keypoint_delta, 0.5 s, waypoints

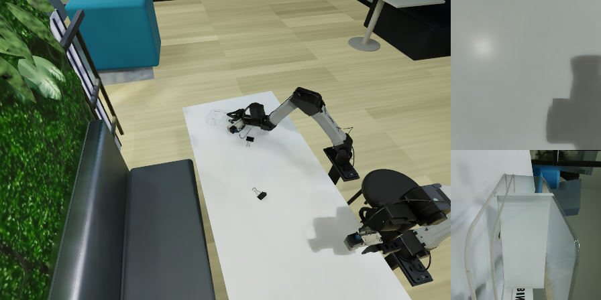R 15 928 1083, -85 24 46, -21 -97 10, 41. L 413 775 292, -29 95 -9, -28 0 96, 26. Camera 979, -1 74 67, 100 1 0

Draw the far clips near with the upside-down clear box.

R616502440495464507512545499 L500500499501499499498500507
